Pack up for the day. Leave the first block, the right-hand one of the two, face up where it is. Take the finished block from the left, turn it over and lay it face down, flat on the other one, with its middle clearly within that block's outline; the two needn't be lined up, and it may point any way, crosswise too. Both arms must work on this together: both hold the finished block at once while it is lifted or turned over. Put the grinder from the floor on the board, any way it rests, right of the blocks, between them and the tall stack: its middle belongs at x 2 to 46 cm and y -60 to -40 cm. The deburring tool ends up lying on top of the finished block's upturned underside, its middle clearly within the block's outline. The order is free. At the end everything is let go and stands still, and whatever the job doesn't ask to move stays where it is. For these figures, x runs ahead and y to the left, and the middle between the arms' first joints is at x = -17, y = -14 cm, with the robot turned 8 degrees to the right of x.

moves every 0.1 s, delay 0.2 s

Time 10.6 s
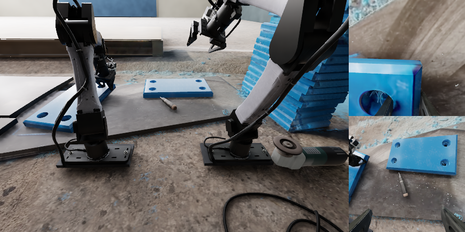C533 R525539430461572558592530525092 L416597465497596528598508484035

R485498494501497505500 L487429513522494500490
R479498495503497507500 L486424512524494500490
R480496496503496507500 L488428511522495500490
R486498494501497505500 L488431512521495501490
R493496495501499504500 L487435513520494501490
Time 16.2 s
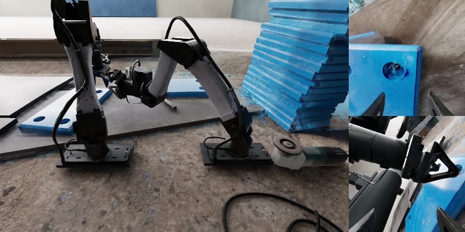C533 R425576434408489538507590544080 L410590458491598515599511490058

R488508500 L498492511503502502500
R488509500 L498492511503502502500
R488508500 L499495507
R489507500 L500498504
R492505499
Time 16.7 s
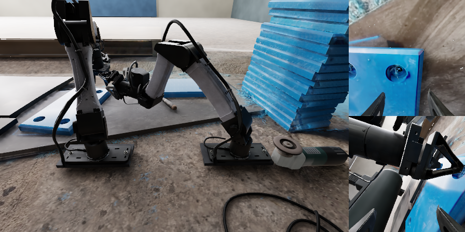C533 R422577435408488538506590544080 L409589460490598517599512490058

R494505499
R495504499
R495504499
R495504499
R496504499
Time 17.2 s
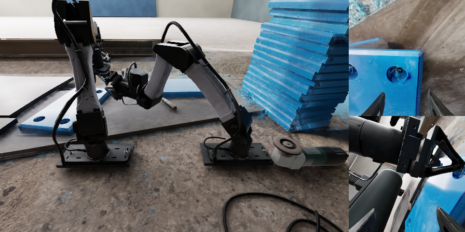C533 R421578435408488538506590544080 L409588461489598517599513489058

R497503499
hold
hold
hold
hold
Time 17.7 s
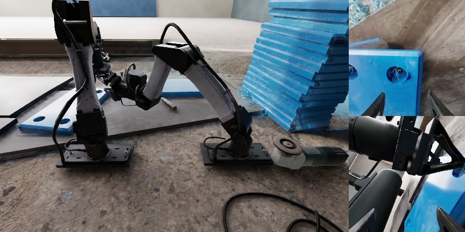C533 R420579435408488538506590543080 L409588461489598517599513488058

hold
L501507500500499499500
L503514500
L505521497498499498500
L508528491495499497500
L507532488494499497500
L506530488495498497500
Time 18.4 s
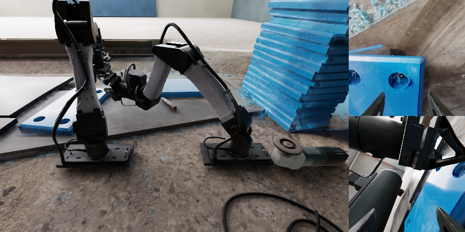C533 R419579435408488538506590543080 L409590464489597521598514488058

L505524488495498497500
L504521489496498497500
L504520489496498498500
L504521488496498498500
L504519488496498498500
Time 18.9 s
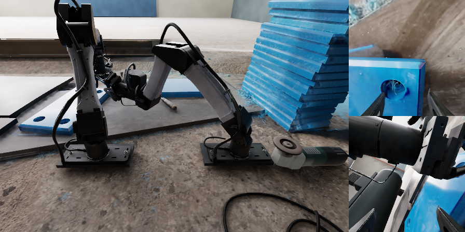C533 R419579435408488538506590543080 L410596464489597520598514488058

L505518488496498497500
L505519488496498497500
L505517489496499497500
L504516488495498498500
L504513488496498498500
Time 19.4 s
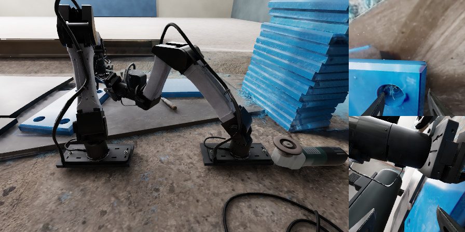C533 R419579435408488538506590543080 L410599464489597520598514488058

L504511489496498498500
L504511489496499498500
L504511489496499498500
L504509490497499498500
L503506494
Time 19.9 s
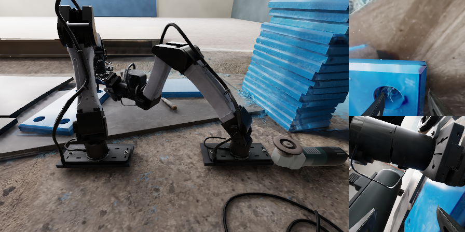C533 R419579435408488538506590543080 L410601463489598519598513488058

L501502497
hold
hold
L500500500500500500481
L501501500500500500481
